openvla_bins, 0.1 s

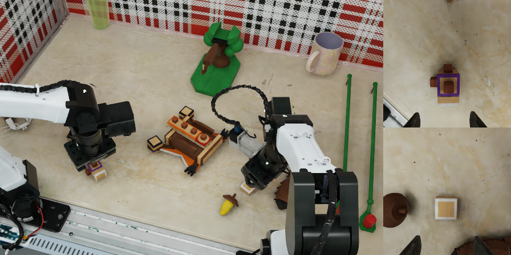R 158 119 1044, -18 47 86, 70 -55 45, 53. L -243 81 1064, -13 46 88, 82 -45 36, 53. Camera 952, 0 -64 -77

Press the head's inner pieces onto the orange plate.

126 131 133 128 128 128 144 127 130 134 128 128 128 176
